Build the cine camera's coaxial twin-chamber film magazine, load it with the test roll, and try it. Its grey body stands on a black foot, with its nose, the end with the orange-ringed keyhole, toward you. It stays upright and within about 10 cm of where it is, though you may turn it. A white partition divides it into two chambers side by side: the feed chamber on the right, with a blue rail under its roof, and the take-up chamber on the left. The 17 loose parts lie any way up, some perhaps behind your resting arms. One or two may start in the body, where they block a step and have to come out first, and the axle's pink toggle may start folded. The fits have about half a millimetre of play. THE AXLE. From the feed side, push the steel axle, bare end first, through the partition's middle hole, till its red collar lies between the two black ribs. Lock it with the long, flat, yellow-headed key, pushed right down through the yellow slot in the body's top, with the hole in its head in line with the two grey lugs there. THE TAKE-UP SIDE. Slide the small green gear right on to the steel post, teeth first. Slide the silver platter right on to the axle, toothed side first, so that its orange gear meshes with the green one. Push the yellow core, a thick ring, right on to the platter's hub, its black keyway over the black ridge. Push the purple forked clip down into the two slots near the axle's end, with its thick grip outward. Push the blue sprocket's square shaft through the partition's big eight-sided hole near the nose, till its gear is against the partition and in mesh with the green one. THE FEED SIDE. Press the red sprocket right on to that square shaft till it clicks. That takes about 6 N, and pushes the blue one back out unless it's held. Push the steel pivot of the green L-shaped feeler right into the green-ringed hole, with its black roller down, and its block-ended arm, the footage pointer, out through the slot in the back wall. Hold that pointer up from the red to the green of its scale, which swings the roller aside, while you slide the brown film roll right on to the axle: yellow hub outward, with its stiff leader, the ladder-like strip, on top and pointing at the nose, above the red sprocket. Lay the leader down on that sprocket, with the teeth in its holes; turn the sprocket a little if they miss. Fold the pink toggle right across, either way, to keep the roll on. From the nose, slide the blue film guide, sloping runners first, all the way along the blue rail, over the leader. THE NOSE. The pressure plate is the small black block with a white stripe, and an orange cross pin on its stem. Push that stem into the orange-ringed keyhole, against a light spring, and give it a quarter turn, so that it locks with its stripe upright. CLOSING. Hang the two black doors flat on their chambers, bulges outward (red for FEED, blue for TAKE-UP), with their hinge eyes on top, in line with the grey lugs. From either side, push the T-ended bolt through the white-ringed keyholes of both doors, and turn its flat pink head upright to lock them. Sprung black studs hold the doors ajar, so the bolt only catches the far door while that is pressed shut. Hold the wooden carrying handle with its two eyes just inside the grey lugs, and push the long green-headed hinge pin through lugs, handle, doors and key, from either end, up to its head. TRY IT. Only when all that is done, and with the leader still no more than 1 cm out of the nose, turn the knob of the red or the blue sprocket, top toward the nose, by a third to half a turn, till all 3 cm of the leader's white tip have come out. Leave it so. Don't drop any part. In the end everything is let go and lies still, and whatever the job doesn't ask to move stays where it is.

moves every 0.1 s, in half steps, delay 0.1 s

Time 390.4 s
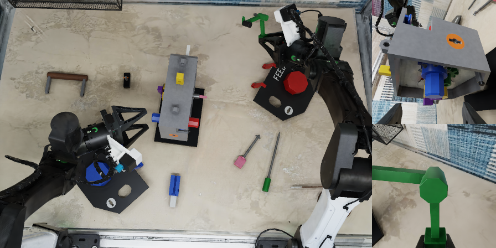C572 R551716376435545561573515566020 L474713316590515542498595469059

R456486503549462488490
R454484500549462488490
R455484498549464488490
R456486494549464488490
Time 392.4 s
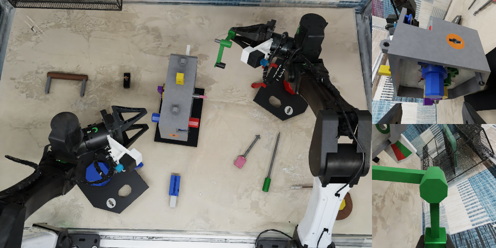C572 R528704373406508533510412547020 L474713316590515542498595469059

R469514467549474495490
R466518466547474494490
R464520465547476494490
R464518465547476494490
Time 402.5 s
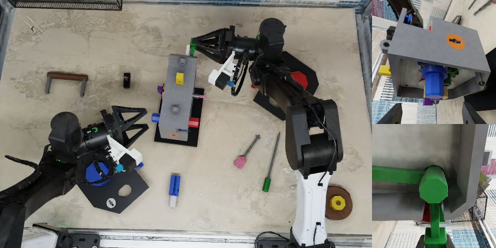C572 R505706367401501513499400502020 L474713316590515542498595469059

R496500499500500500540
R498500499500500500540
R500500500500500500537
R514500508500502500507
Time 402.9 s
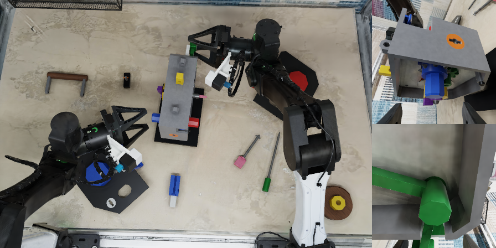C572 R500706365400501510499400502061 L474713316590515542498595469059

R524500513
R524500513
R518504509
R509504505
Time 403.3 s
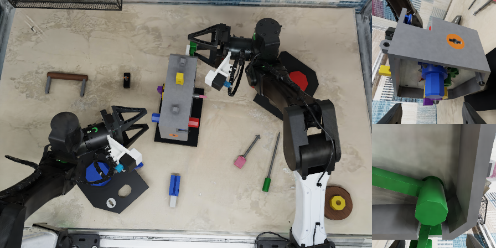C572 R503705367401501512499400502063 L474713316590515542498595469059

hold
R497502497
R511500497
R526498497
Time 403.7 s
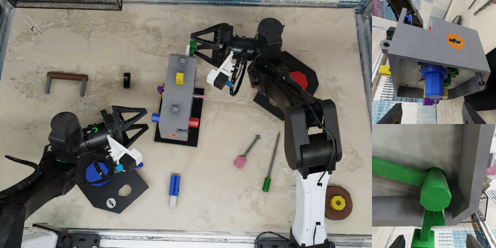C572 R504706367401501512499400502063 L474713316590515542498595469059

R545498495
R562500492
R547500488
R543496480
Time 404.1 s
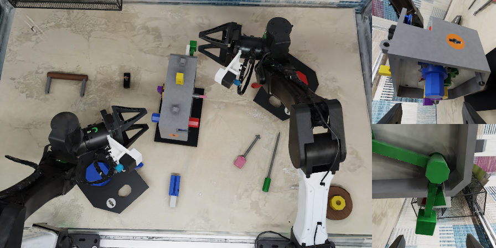C572 R512707368401501515499400504063 L474713316590515542498595469059

R535486478
R533482476506496500500
R525476478508496500500
R526472480510498501500
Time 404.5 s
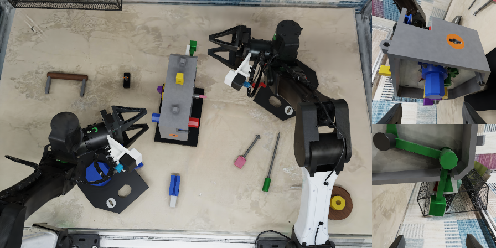C572 R517710367401502514499400507063 L474713316590515542498595469059

R522466481510498501500
R520462480510496501500
R520460480510496501500
R522458481512496501500
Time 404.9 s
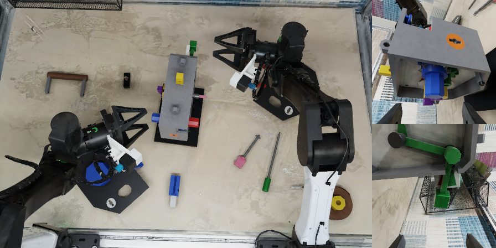C572 R520711367401502514499400507063 L474713316590515542498595469059

R522460479510498501500
R518460480510498501500
R511460480510498501500
R507460483510496501500
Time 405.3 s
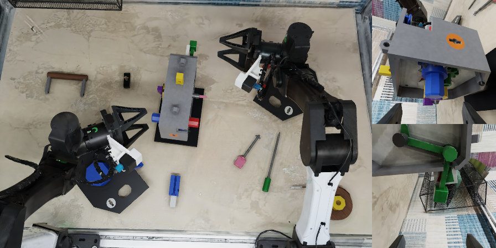C572 R522710367401501514499400507063 L474713316590515542498595469059

R503462482510496501500
R503462482510498501500
R502462484510498501500
R502464484508498500500
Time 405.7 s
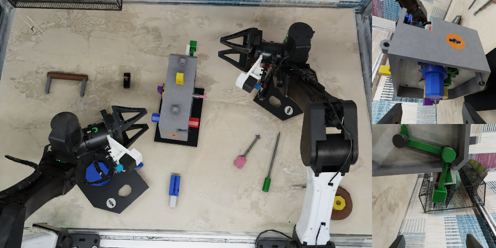C572 R522710366401501514500400506063 L474713316590515542498595469059

R503466488508498500500
R502478492
R501494496
R500508500
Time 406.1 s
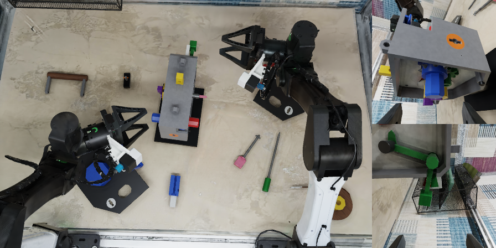C572 R523704365401500513500400501063 L474713316590515542498595469059

R500510500
R499508502
R499508502
R499506502
R499506502
R499506502
R499506502
R499506502
R509502506483508502500
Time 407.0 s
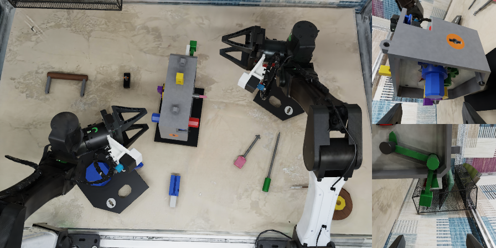C572 R523705364401501513500400501063 L474713316590515542498595469059

R517496513468516502500
R526490517456524503500
R532480519451528504500
R535468518451530505500
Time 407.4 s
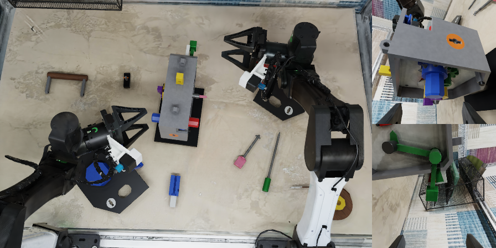C572 R526707366402503519501402519063 L474713316590515542498595469059

R533464517450530507500
R533472515448532509500
R534480513446532508500
R536484512446532508500
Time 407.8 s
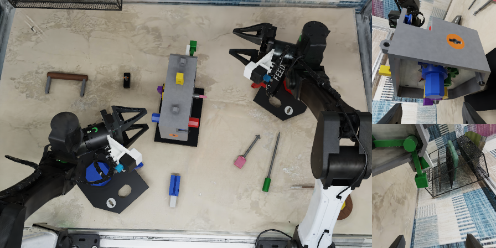C572 R531704367405506532508409540063 L474713316590515542498595469059

R537482510447532511500
R539484508449534511500
R538486506449534513500
R538488504449534513500
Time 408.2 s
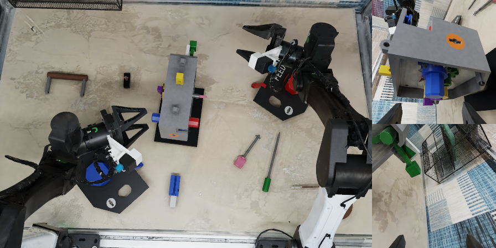C572 R536704368411512544519422560063 L474713316590515542498595469059

R541488503451534514500
R542490499451534514500
R542492497451534514500
R541494492453534514500
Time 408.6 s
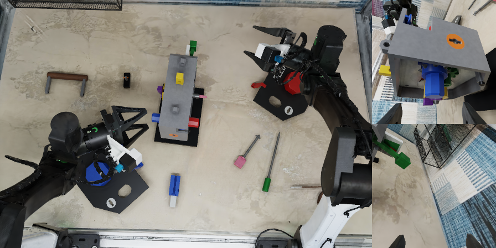C572 R543704368418519553533439572063 L474713316590515542498595469059

R542496491452536516500
R542498489452536516500
R543498487454538517500
R543498485456538517500
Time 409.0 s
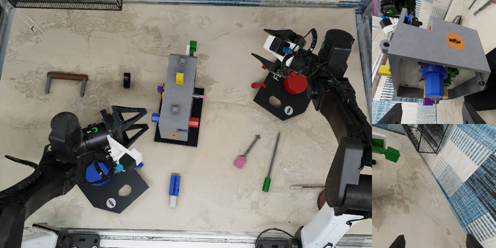C572 R549706366425527561548459578063 L474713316590515542498595469059

R544500481456538517500
R544500481456540517500
R545502479459540516500
R544504475459540516500
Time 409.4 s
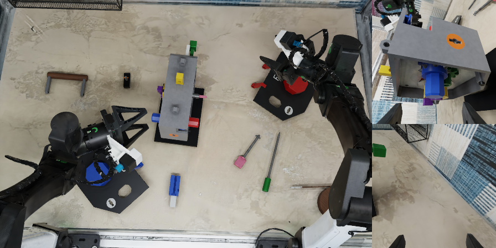C572 R555707363435536566564480574063 L474713316590515542498595469059

R545506473458540518500
R543508472462540517500
R538506473467538516500
R531504475472532513500
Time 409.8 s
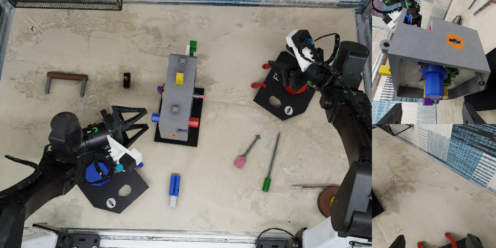C572 R561710358444546569578499563063 L474713316590515542498595469059

R526498480478528511500
R523496485483524508500
R520496487488520507500
R518494488490518506500
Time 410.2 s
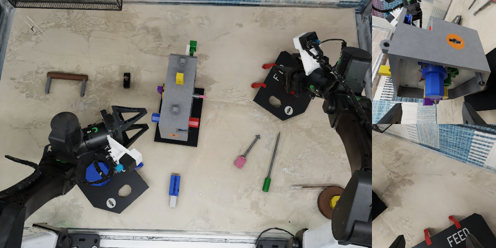C572 R564712355450552569584509554063 L474713316590515542498595469059

R518492486490518506500
R518490488492516506500
R512486493497512503500
R509486496499510502500
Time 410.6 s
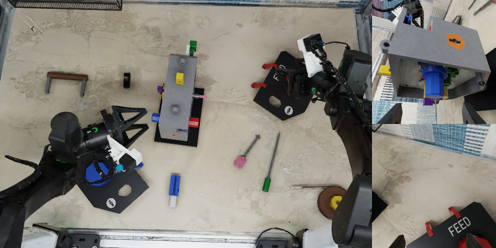C572 R566713353453555569587514547063 L474713316590515542498595469059

R504486499502506501500
R504484501
R503482503
R501482502
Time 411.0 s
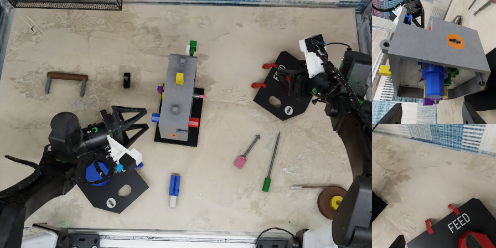C572 R566713352454556569588515546063 L474713316590515542498595469059

R501482502
R501486502
R501494502
hold
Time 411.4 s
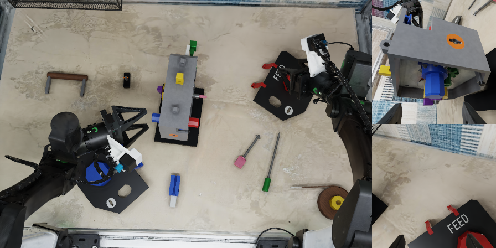C572 R567711352455555571588515545063 L474713316590515542498595469059

hold
hold
R513506489491512504500
R524512473479524509500
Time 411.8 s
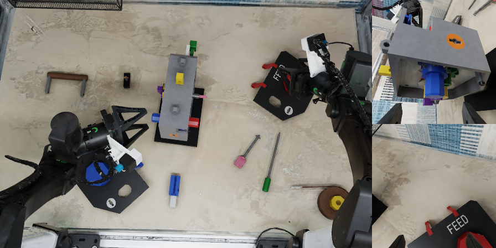C572 R567711352455554571588515544063 L474713316590515542498595469059

R534518459470534513500
R538522450465540515500
R540528444462544517500
R539534440460544516500
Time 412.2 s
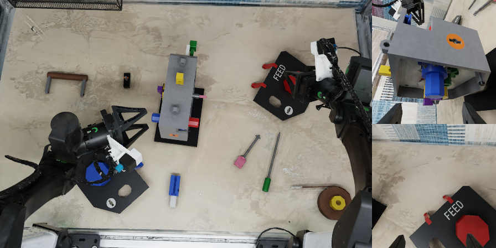C572 R572712346465560571593524526063 L474713316590515542498595469059

R538536436459546516500
R537536433460546516500
R536536429461548514500
R536538427461548514500
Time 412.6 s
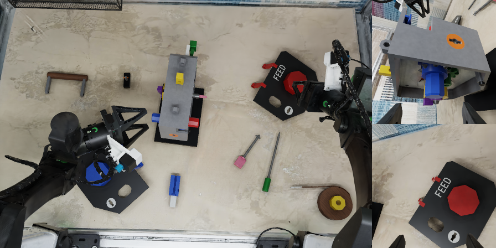C572 R578715338476569568594533500063 L474713316590515542498595469059

R537536425461548514500
R535536422461550512500
R532538418461550512500
R531538415463550513500
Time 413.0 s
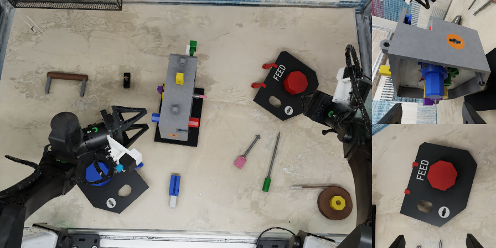C572 R583718328487578561589537473063 L474713316590515542498595469059

R532536413464552511500
R530534411464552509500
R527534408464552509500
R527534406465552507500
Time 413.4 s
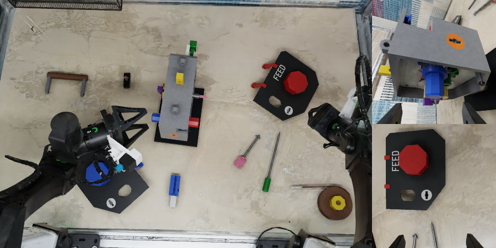C572 R587721316496585553577536448063 L474713316590515542498595469059

R526534401465554507496
R524532401465554505500
R524532397465554505500
R522532396466554503500
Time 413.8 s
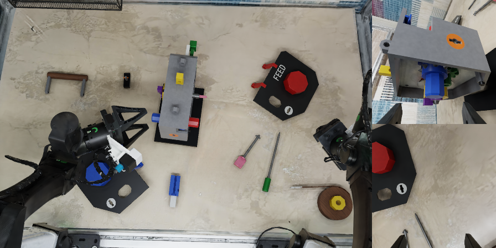C572 R590724304506590542560531426060 L474713316590515542498595469059

R521532392465554501500
R519530391465554499500
R517526389465556499500
R518524387466556497500
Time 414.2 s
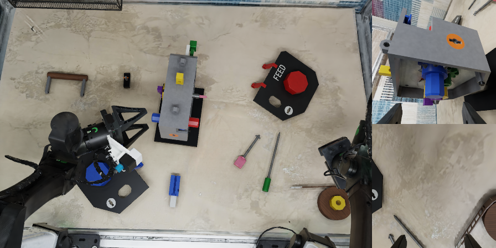C572 R593727291515595529538522410060 L474713316590515542498595469059

R511520412472540497500
R510520416474538497500
R509520422474534497500
R509518420474534495500
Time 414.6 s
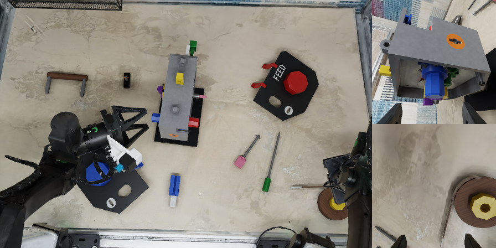C572 R595729282521596519519515403060 L474713316590515542498595469059

R505514435478524496500
R505518443480520497500
R505520450480516497500
R507522452480514497500
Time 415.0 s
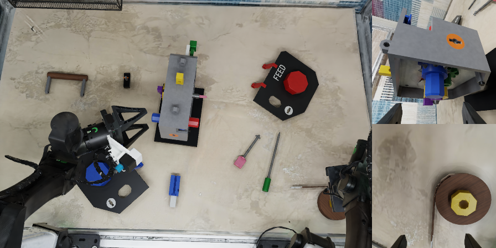C572 R595731276524596513508511401060 L474713316590515542498595469059

R506520456482512497500
R506516460484512498500
R506514462486510498500
R505514464486510498500
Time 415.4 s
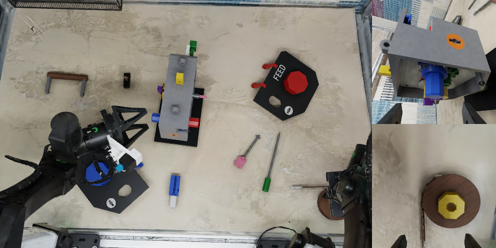C572 R596733273524597508503508400060 L474713316590515542498595469059

R504514468486508496500
R503510474486506496500
R502506478488504497500
R503504480488502499500
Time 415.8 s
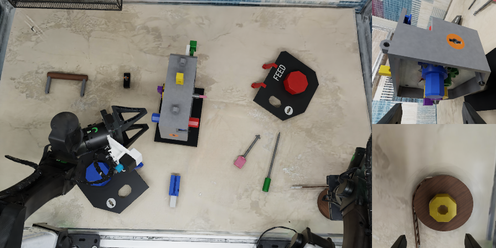C572 R596735271525597506499506400060 L474713316590515542498595469059

R501504480488500499500
R501504482488500499500
R501504482488500499500
R500504484490500499500
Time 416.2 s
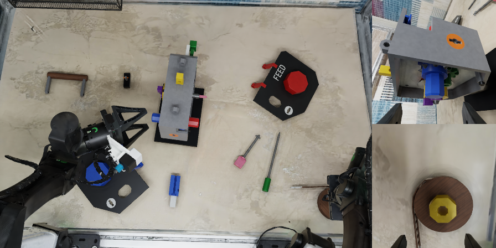C572 R597735270526596505499506400060 L474713316590515542498595469059

R498504485491500502500
R497502489494500500500
R498502491
R499500496
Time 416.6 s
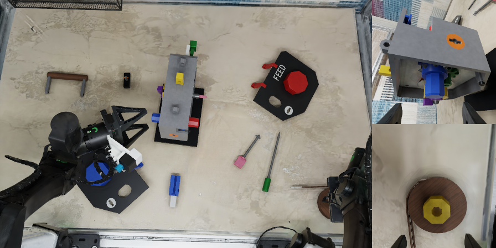C572 R597735269526596502499502400060 L474713316590515542498595469059

hold
hold
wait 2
R506518502498498501500
R512532503498496501500
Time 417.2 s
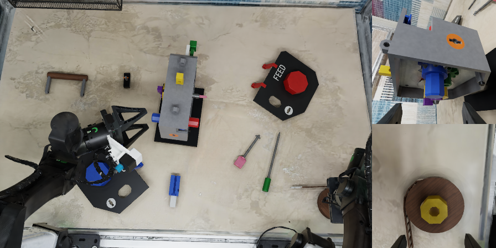C572 R597735268526597501499501400060 L474713316590515542498595469059

R512532503
R514528510501494498500
R516522517503494497500
R516520517505494497500
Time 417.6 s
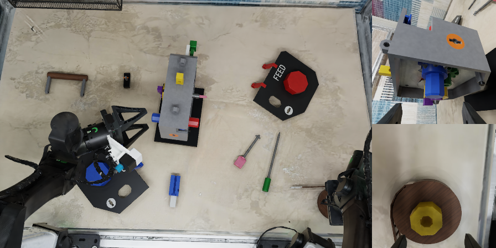C572 R598741267524597497500497400060 L474713316590515542498595469059

R517520515505494497500
R515516514505494497500
R513516514505496497500
R511516513504496499500
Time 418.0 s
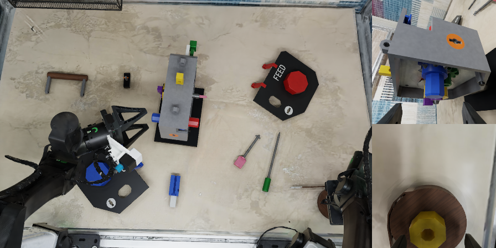C572 R599744267525597497501497400060 L474713316590515542498595469059

R509516513
R507510512
R507506512505498497500
R505502512507498498500
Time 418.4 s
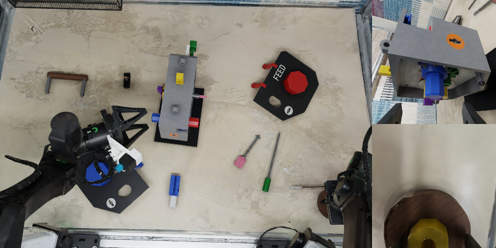C572 R600746267525597497501497400060 L474713316590515542498595469059

R504500509
R504500509
R504498509
R504498509
